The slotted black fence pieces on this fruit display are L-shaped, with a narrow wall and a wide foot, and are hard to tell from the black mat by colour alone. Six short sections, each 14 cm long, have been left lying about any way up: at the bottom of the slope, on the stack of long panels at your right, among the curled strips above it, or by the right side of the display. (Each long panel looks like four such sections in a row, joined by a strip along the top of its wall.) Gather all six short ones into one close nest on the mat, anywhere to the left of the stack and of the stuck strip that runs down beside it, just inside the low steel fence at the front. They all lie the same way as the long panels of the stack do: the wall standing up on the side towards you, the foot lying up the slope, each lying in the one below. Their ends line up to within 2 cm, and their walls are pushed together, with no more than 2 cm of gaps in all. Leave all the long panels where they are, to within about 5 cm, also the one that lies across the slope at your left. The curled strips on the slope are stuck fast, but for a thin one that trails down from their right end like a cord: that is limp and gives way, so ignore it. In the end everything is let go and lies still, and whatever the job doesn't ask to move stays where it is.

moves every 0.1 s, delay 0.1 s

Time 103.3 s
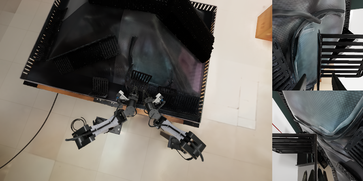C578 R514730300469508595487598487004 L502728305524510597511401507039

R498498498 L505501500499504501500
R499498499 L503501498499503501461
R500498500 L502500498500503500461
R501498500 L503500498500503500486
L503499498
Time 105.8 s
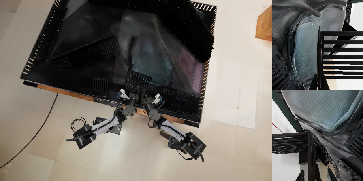C578 R513729299467508594483597486034 L505728304531510595510401507004

R503500502502502496500 L494503503500495503497
R503501502501502495500 L494502503500495503497
R505501493501502496500 L495502502500496503497
R508500485501501497500 L496502502500497503497
R514500469 L495502501500498502497
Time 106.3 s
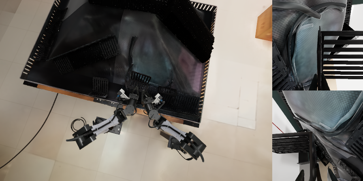C578 R513728298467507594484598488034 L503728305528510596510401507004

R518504457499502497500 L494502501
R529506465501501489490 L475502500496500502497
R540507478503499481490 L457502498493500502497
R554510491509496464495 L443499495487500498497
R560512497513491451500 L444501492480501494497
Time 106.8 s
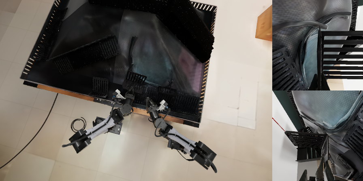C578 R523724286466506594493599491024 L492731304523519595518403515004

R556514498517485440500 L445506489472501492497
R547516495520479435500 L448499488468501488497
R539518493523475433500 L451497486468500487497
R534522491524473432500 L454501484468501487497
R531523490526471433500 L462506484474505490497
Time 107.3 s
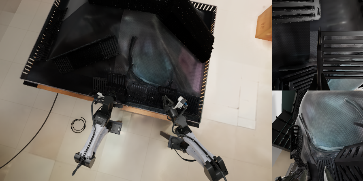C578 R551724288462512592559580514024 L458740298508564576512423563004

R529523489528469434500 L466510487479507492497
R529523488530467436500 L475510489490510494497
R528521488531466437500 L477507493498511496497
R527515489534465442500 L490500497503511497497
R527508492537464446500 L501498499503510498497
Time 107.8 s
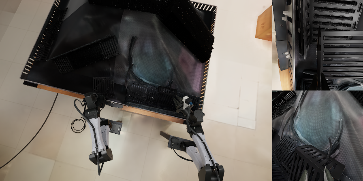C578 R572732287449523583585499553024 L439748292510583555505444583004

R528510493537465451500 L508497500503508497497
R528513493536465455500 L506498500502504497497
R524514496534468461500 L504498500501502497497
R522514499534470466500 L503499499501502497497
R505516508532474471500 L503499499
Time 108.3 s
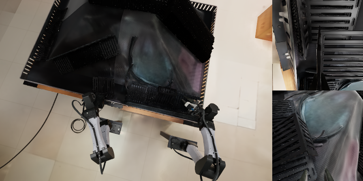C578 R586737286436529572550445567024 L440748292514581556510442581004

R490517517530476474500 L502499500
R487513512520484484500
R490509505510490492500
R495506500504495498500
R495506499500496500500
